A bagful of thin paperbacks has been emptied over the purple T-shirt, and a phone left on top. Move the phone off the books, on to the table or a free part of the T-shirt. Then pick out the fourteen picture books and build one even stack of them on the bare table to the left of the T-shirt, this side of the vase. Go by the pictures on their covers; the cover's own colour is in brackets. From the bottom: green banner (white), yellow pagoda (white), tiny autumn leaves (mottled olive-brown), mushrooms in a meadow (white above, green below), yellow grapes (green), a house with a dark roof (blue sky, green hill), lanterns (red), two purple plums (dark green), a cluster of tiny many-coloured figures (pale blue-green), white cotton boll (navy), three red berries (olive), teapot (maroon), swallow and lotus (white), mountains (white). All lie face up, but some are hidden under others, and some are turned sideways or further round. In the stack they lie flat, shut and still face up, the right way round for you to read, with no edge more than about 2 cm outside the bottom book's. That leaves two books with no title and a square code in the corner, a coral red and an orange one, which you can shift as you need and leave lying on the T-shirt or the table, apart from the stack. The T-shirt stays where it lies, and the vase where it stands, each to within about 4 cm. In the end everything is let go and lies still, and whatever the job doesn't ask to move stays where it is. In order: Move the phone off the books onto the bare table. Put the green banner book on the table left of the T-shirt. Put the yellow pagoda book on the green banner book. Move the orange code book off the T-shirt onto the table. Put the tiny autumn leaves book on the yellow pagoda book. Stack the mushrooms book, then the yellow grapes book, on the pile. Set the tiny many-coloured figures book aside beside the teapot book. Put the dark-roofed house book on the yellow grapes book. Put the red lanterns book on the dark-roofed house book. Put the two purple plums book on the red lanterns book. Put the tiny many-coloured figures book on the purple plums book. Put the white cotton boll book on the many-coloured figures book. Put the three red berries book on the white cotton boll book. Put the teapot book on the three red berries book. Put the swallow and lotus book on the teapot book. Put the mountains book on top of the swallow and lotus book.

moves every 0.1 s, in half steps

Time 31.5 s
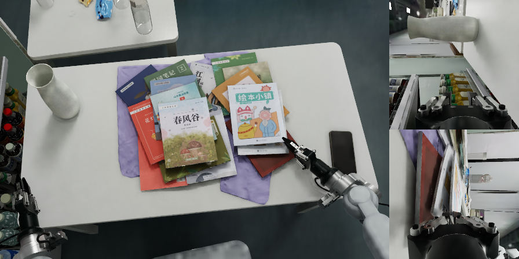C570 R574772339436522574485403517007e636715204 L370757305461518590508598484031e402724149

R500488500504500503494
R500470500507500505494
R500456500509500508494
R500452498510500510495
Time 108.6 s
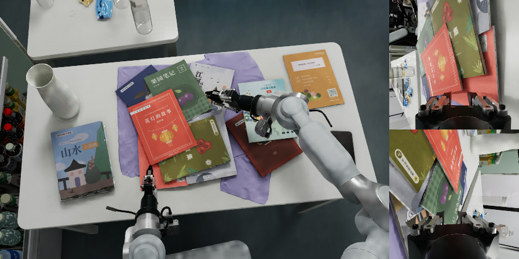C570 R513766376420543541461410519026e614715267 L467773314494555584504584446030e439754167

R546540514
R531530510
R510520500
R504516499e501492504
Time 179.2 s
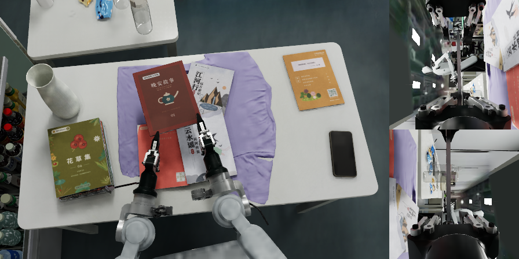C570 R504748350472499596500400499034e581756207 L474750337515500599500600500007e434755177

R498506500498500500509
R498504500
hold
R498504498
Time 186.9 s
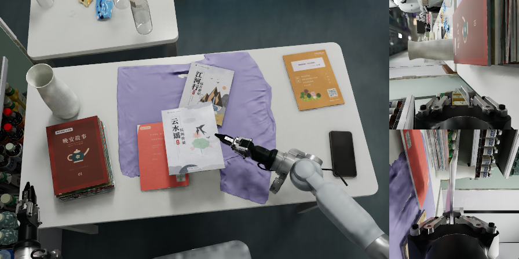C570 R513756337411505545495400502005e628723233 L378756300475524594505597477026e408721140

R371456483501496504495 L453512534512472500500
R373458483 L464510528508478499500
R376458488 L474506520506486499500
R375460485502498502495 L485504514504492501500
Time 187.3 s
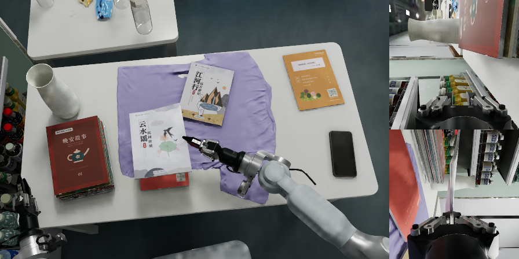C570 R488753333410506544495400504005e618732237 L371757305462518591507598483026e411731147

R377460486 L491504504
R377456486502496502495e421552522
R377464484e413552523
R380464488
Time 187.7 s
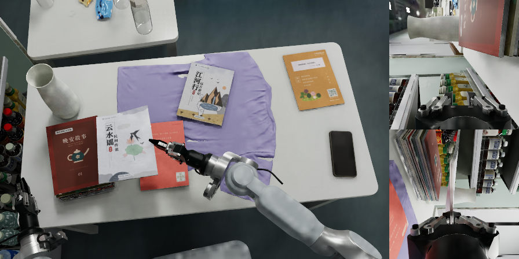C570 R463749330410507542494400504005e602742242 L370757305461518590507598484026e411732148

R380472490500500502495
R378478490
R384474489502498502495
R390480490500498500495
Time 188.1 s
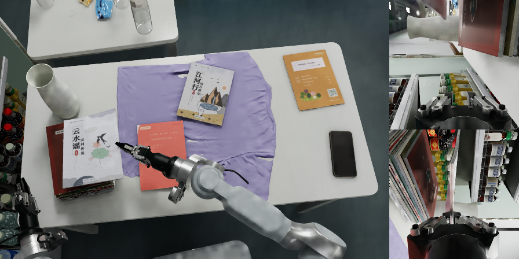C570 R439747327409508541493400505005e584748248 L370757305460518590507598484026e412732148

R411482496
R426480495
R453486500
R471486501
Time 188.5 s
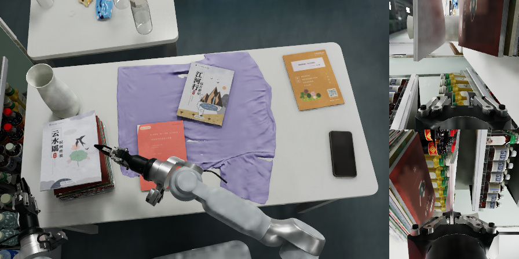C570 R426746325409509541493400505005e573749251 L370757305460518590507598484026e412732148

R489488506e496490520
R495486505e503490519
R501486506
R501488504
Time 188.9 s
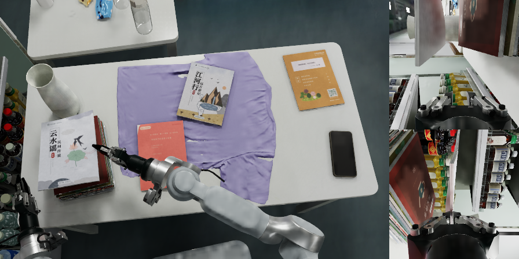C570 R425746325409509541493400505005e573748253 L370757305460518590507598484026e412732148

R501488504
R501486504
R501488504
R500492502
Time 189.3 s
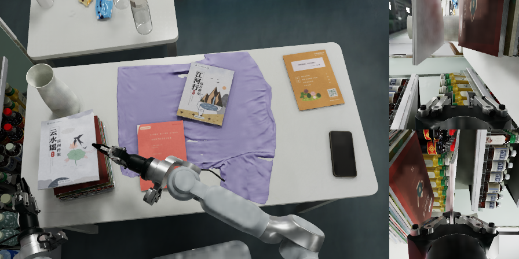C570 R425745326409508541493400505005e573748253 L370757305460518590507598484026e412732148

R500494502
R500496500
hold
hold
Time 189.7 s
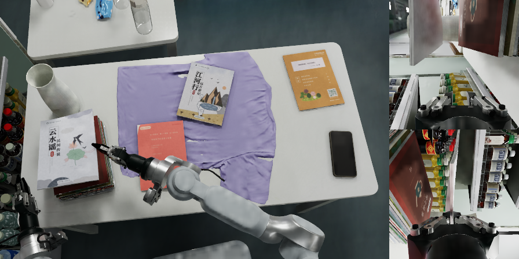C570 R425744326409508541494400505005e573748253 L370757305460518590507598484026e412732148

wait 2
R502508500500498498495
R502514500502498498495
R502532502507496497495
R498550498509494494495e513488519
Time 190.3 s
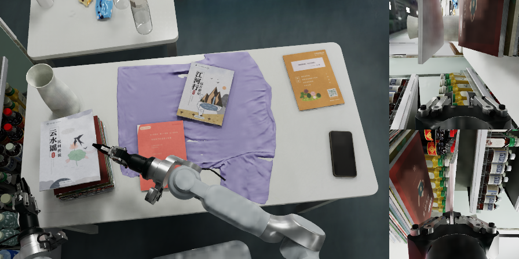C570 R425747326408507539493400501005e573747254 L370757305460518590507598484026e412732148

R502562498510492492495e512486523
R502562500510492492495
R500548500499496484521 L511488508498502500500
R498532500486500477521 L522476514494504499500
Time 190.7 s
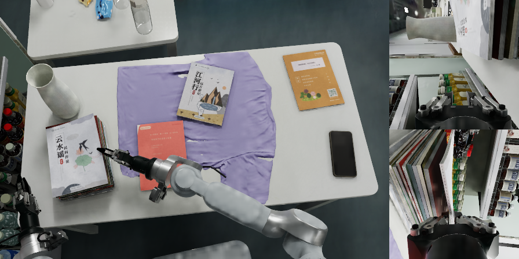C570 R425757326408513537486401498009e575746257 L371758305461519590508598483026e411732148

R496508499484500479516 L550450536490510498500
R494506499486502479505e494478535 L574434552487514496500
R494506499486502477500e489476539 L599450569482520497500
R495510495484498475500 L610480575480522496500
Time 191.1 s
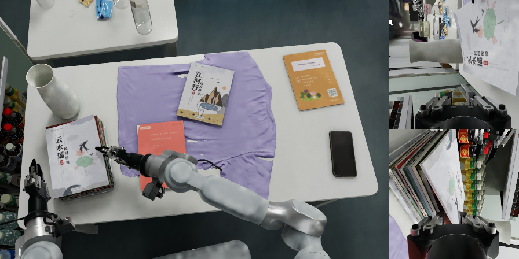C570 R425760326413535534467406512026e574741263 L387750316471533590508595468026e401729158

R524500500490500486500 L614496578480522496500
R555490508 L614496580480522498500
R589492514500506498500 L612494579482524499500
R597484512498510498500 L608494579482522499500
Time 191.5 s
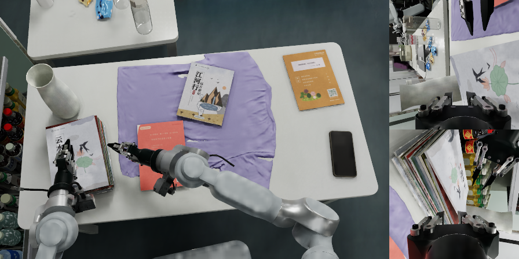C570 R438758329415539536464408515026e583739263 L410751331486547587504588453026e395732179

R609500516498516498500 L608498577484522501500e513532618
R620520522498518498500 L612496579488522500500e525532618
R626536523496518497500 L610510577488520498500
R625532527498520498500 L606516576488520500500
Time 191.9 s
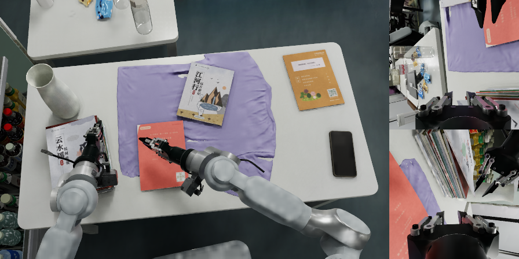C570 R459759333420540545465408520026e598737256 L429752345497555583497583445026e399737199

R625532527498520498500e570492440 L606524574490520500500
R626534525496520497500e564490438 L604524576494520501500
R625534527496520497500 L605530572494520501500
R625534527498520498500 L603530572494520501500
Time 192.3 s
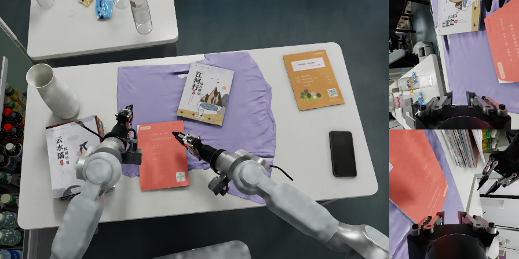C570 R488765341429541557469409526026e614733244 L455757361511560579487580441026e410739221

R627536527498520498500 L603530572496520499500
R628538525497520495500 L601530573498520498500
R623534526497520495500 L601532573500518498500
R617532525496518497500e535480455 L601532573500518498500
